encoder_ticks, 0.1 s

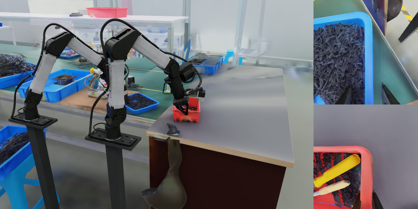R joints -40 94 57 -33 6 36, 264 -469 58, 21 -30 -93, -96 -25 -14, 12. L joints -38 121 80 -30 29 81, 312 -109 21, -6 -55 -83, -84 47 -26, 38. Camera -773 -751 556, 85 35 -40, 38 -92 0
1595,3119,2702,1670,2115,2459,12,1621,3420,2954,1705,2375,2972,38

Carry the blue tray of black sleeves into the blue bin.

1595,3119,2702,1670,2115,2459,0,1619,3418,2947,1709,2376,2971,0
